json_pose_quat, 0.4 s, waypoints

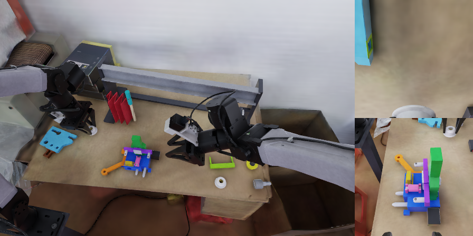R 227 26 131, -8 86 -50, 100 7 -5, 34. L 307 329 34, 0 -23 -97, 100 -7 2, 29. Camera -49 -39 673, 57 10 -81, 17 -99 0
{"right": {"position": [0.227, 0.026, 0.131], "rotation": [0.381, -0.598, -0.625, -0.328], "gripper": 0.034}, "left": {"position": [0.307, 0.329, 0.034], "rotation": [0.084, 0.729, 0.675, -0.079], "gripper": 0.029}}

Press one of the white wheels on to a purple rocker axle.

{"right": {"rotation": [0.381, -0.598, -0.625, -0.327]}, "left": {"position": [0.318, 0.359, 0.105], "rotation": [0.135, 0.782, 0.579, 0.185], "gripper": 0.016}}
